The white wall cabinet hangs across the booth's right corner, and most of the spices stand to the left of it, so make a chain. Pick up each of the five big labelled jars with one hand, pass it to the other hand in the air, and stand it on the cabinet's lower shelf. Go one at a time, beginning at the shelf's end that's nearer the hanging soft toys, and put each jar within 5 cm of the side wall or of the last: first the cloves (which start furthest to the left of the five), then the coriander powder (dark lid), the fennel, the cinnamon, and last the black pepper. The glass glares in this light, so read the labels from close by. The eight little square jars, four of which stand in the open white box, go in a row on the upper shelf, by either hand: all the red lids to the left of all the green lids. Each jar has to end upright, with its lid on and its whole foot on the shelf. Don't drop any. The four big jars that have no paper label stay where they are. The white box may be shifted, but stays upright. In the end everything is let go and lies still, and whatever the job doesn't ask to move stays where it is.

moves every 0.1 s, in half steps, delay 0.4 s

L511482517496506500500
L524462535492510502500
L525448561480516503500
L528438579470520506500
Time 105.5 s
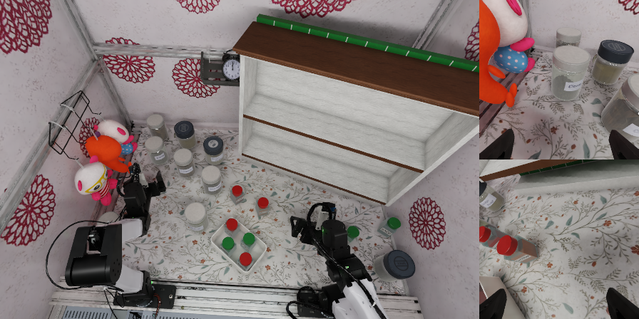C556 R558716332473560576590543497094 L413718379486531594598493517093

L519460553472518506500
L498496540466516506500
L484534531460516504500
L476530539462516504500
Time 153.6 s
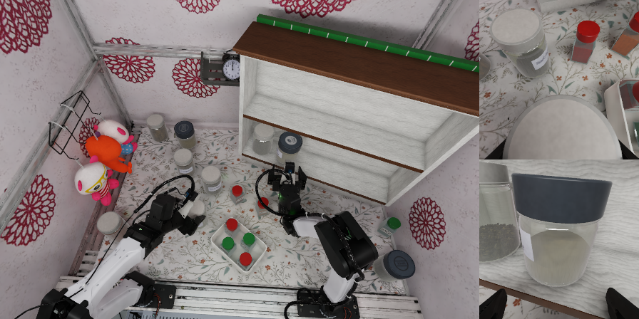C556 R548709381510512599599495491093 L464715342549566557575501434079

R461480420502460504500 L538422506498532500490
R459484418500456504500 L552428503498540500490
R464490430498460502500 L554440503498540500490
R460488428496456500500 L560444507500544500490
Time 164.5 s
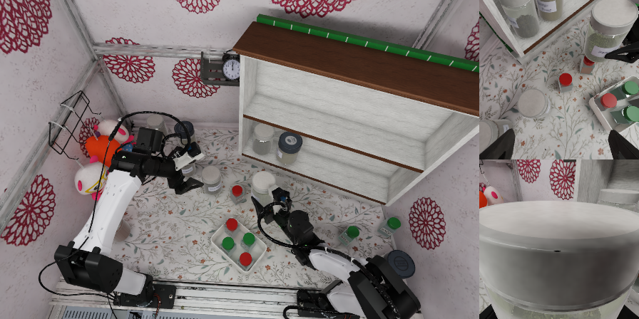C556 R525701352448510585585499552080 L466680359567568530539502408092

R574498504496532500490 L450536541498458500500
R582502505496536500490 L447538547500456500500
R570506504496530500490 L454536537500462500500
R572502506496530500490 L450542541498460500500
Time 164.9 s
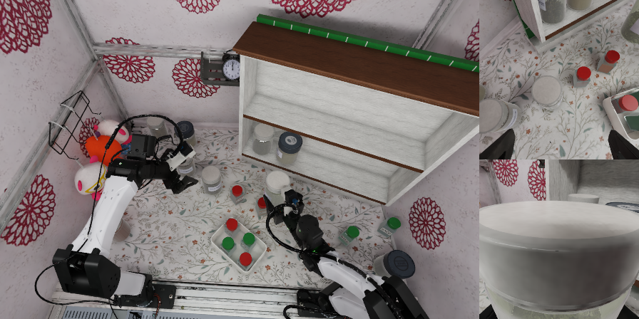C556 R536698351461508592592499539080 L459686364561568540555501416092

R575502508496532500490 L453544547500458500500
R571504508496530502490 L452546545498460500500
R579502510496532502490 L449552549498456500500
R587504513496534502490 L443558557498452500500
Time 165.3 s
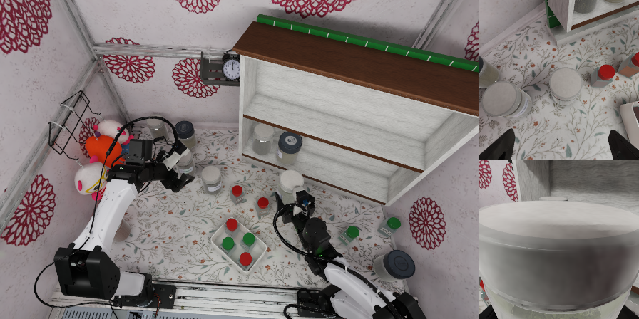C556 R547697352476508597597498524080 L453693370553568551568501427092

R573504510496530502490 L451554547496458500500
R563488518502526504490 L453556547496460500500
R553476525506522504490 L456550545498462500500
R556466531508522506490 L456550545498464500500
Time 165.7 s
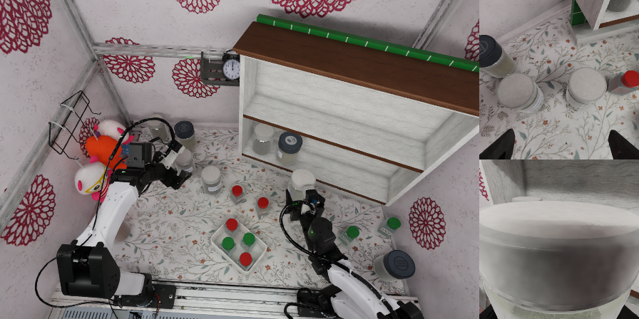C556 R557696354490508599599498510080 L449698375545567559579501438092

R546450531514520507490 L458550538498466500500
R527444523516512507490 L465536526498474500500
R519456521514508505490 L473532524498478500500
R517472519510506505490 L479528525498482500500
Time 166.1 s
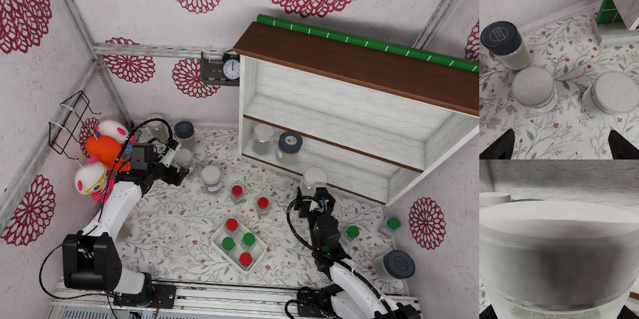C556 R567698356503511599600497497080 L444704381536567564587501450092

R515482519506506504490 L483534525498482500500
R513482519506504504490 L485534521496484500500
R511476517508504504490 L487528519498486500500
R511474519508504506490 L487526517498486500500
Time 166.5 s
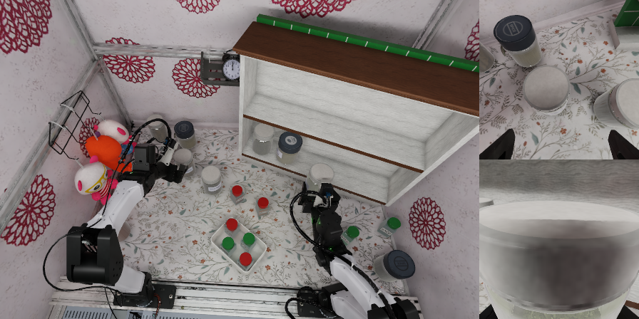C556 R571697359508509599600498492080 L442708386531567568591501458092

R509474518510502503490 L489528517496486500500
R509474518510502503490 L489528517496486500500
R505472516510502503490 L491524511496488500500
R501470512510500503490 L492518506498490500500
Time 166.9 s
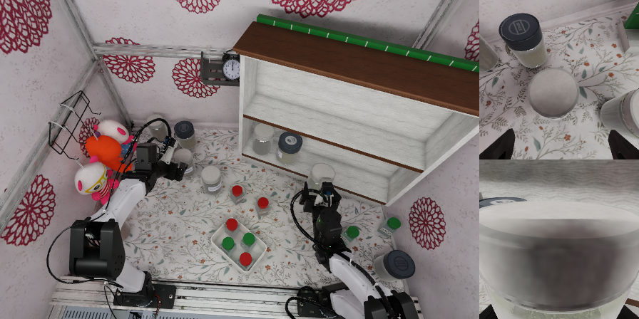C556 R572699360510511599599497490080 L441709388529566570592501461092

R501468512510500503490 L492512504498492500500
R501468510510500503490 L492514502496492502500
R501468510510500503490 L492516500496494502500
R501468510510500503490 L492516500496494502500
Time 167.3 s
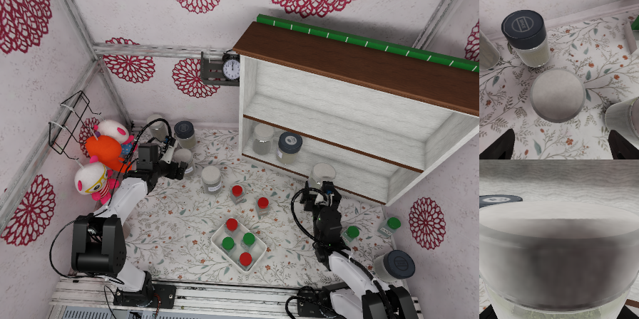C556 R573700361511512599599497489080 L441711390527566570593501464092

R501472510508500504490 L494516500496494500500
R500482506506500504490 L496514500
R500494502 L498510498
L500506498
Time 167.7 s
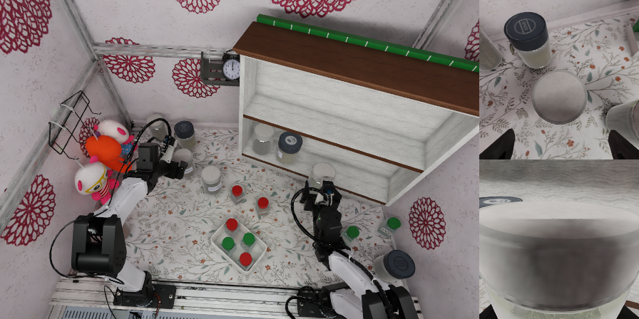C556 R573697361511509599599498489080 L440711390526566571594501465092

R500504500 L500504498
R500504500
R500504500
hold
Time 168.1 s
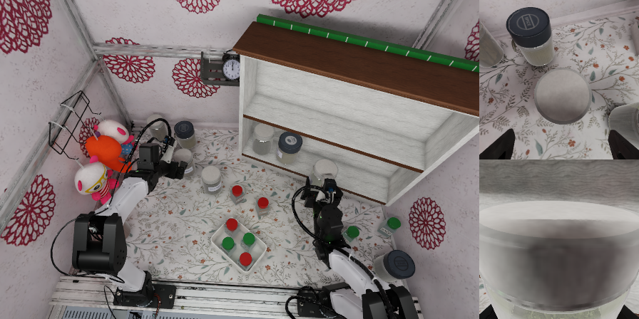C556 R573695362512507599599499488080 L440712390524567570594501467092

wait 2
R503506516 L505490520504502500500
R504510534 L508480540510502499500
R507512560 L513494551510502499500
R506504576 L517500559510502499500
R506494576506498500490 L517506555510500499500
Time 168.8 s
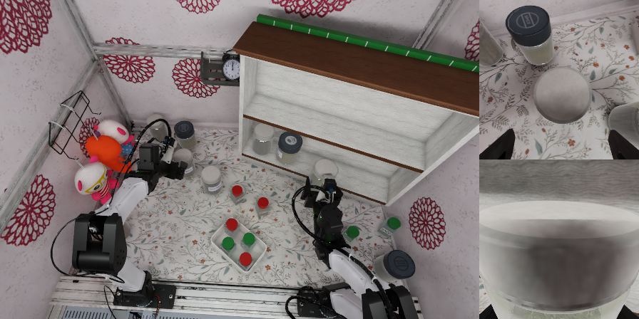C556 R573695362512507599599500488080 L440713390524567570594500467092

R504490574508496500490 L515508551508500500500
R502490568508496500490 L511502547508498500500
R501494562508496500490 L509494546510498499500
R501498548506498500490 L506490540510498499500
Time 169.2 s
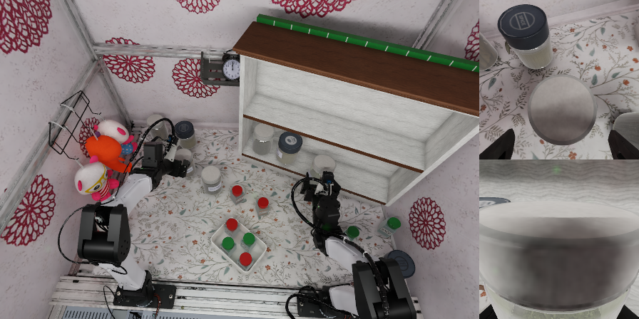C556 R576701373513512598599499487080 L442718396526567569594500465092

R500498536 L506494530506500500500
R500498528 L503498522
R501498524 L503498518504500500500
R501500520 L503500516
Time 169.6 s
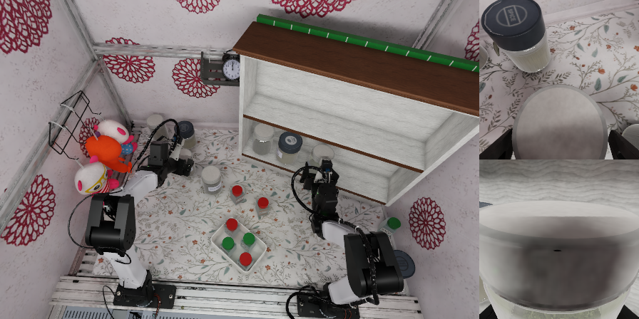C556 R576702384512510599599500488080 L444723401525567569594500466092

R501500518 L503502514502500500500
R499498514 L503500512
R499504510 L501496510
R500508506 L501490510
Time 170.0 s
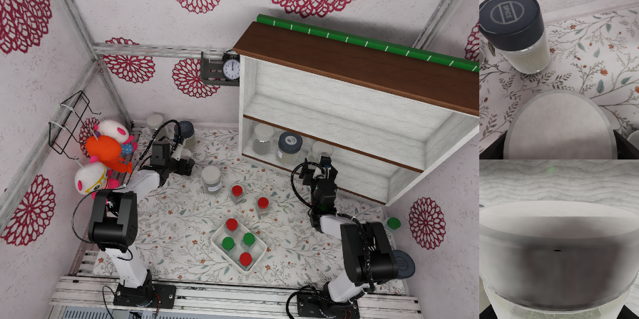C556 R577703388512509599599500488080 L444725402525567569594500465092

R500512506 L501488510
R500510504 L501488510
R500508502 L501488510
R498510500 L501488510
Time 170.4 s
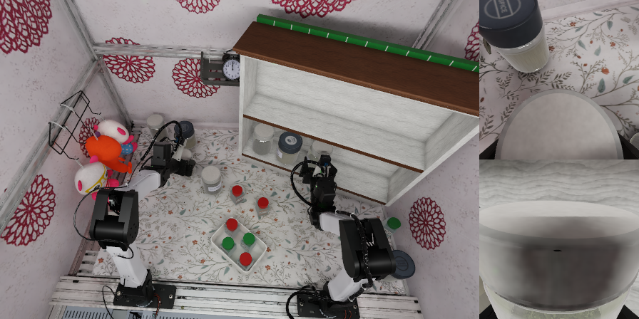C556 R577703390512508599599501488080 L444727402525568569594500465092

R498510500 L500490508
R500508500 L500492506
R500508500 L500496504
R498508500
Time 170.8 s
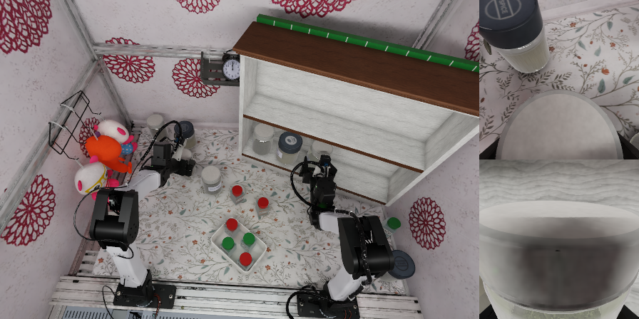C556 R577703390512507599599501488080 L444726402525568569594500465092

R500508500
R500508500
R500508500
R498508500
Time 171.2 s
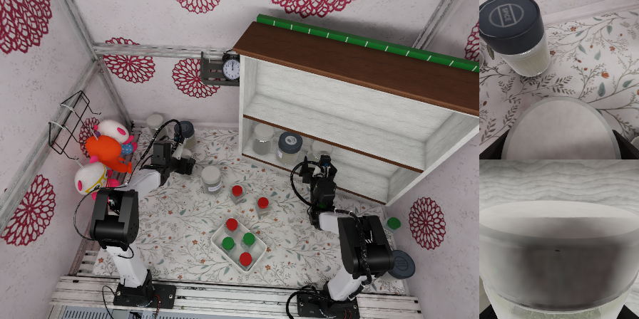C556 R577703390512507599599501488080 L445725404525567570594501465092

R500508500
R500508500
R500508500496500500515 L500502498498500500473
R500508500496498500515 L500500498500500500473
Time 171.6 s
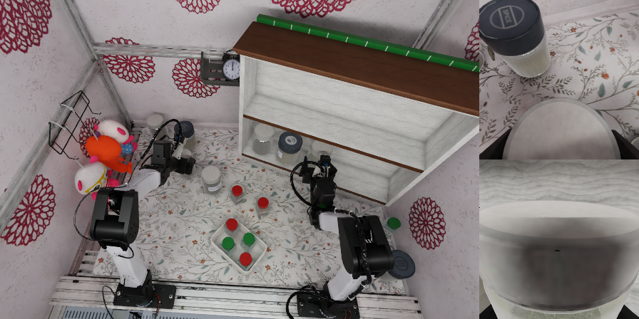C556 R577703390512506599599500488080 L445725404525567570594501465092

R500506500498500500512 L500502498498500500486
R500506500 L500502498500500500487
R500506500 L500502498500500500487
hold
R495502480
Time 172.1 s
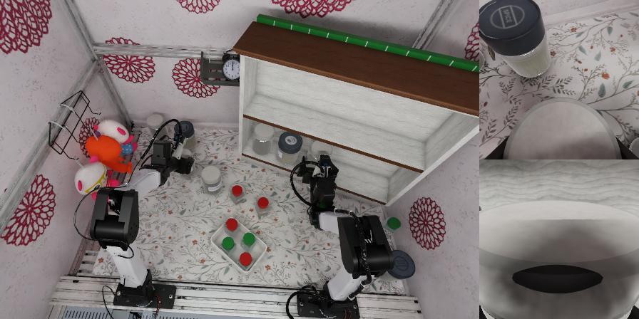C556 R577704390511507599599500489093 L444725404525567570594501466080

R490504463498502498500
R489502439 L500478494498500500490
R492490420 L499456490
R491492412500502500500 L501426490
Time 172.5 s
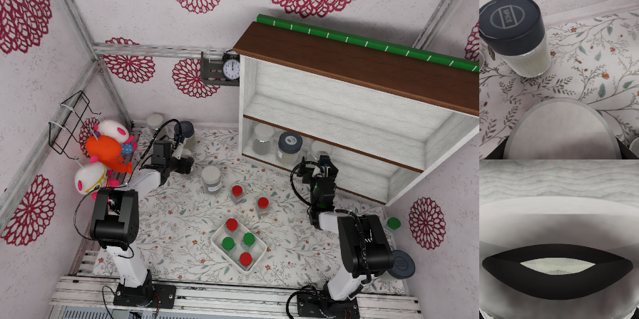C556 R577705390511508599599500489093 L444725404525567570594501466080

R493500412498502500500 L503398490500502498490
R497504438 L504400494
R489500443498496500500 L505384490508508496490
R481496443498490500500 L505382480508512496490
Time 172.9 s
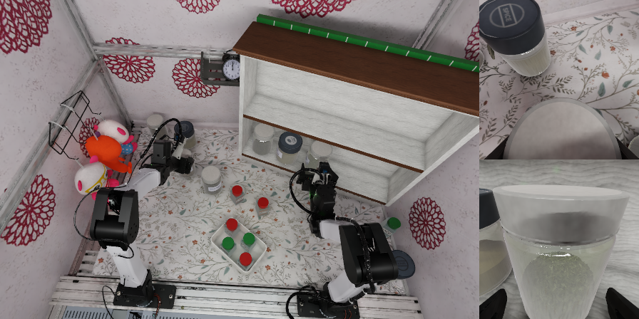C556 R575705380511509599599499489093 L444725403524569568594500466080

R474494435498486500500 L507384476506516496490
R468488436500482502500 L512376469510522497490
R464494436498478502500 L512372465510524497490
R460500434494474500500 L514372459508526498490
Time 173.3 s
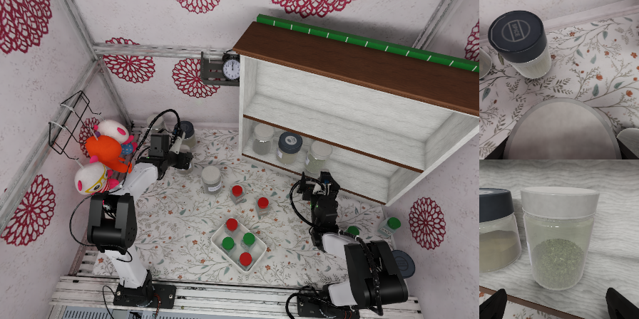C556 R574705371510510599600498490093 L445714402525571566594499465080

R467506450494480500500 L512396467508522498490
R467510454492478498500 L524404459508526498490
R465518452490478499500 L537412448506532500490
R463514442490474499500 L549404441506536500490
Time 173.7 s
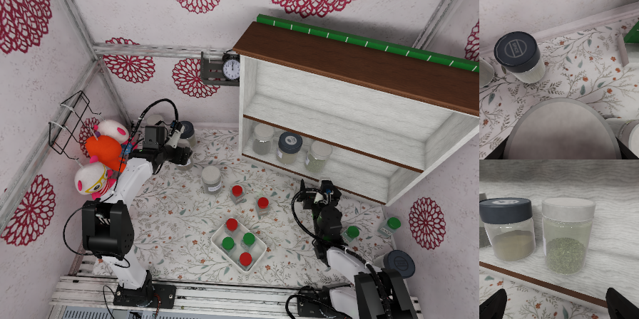C556 R570699360500506600600500500093 L447699399532570564590498457080

R467512450492478498500 L545404449510534497490
R465516450492476498500 L557410439512536495490
R461524448488474497500 L562424428510540495490
R459522442488472497500 L568432422510542495490
